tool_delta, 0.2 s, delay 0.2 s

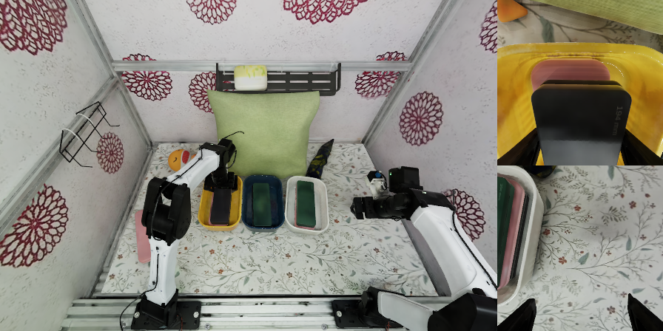R 401 641 341, -2 91 41, 100 1 2, 85. L -106 723 472, 1 100 8, 100 0 -3, 73. Camera 793, 0 77 64, 100 0 0

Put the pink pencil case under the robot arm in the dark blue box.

R500500500500500500501 L501488469501501497513
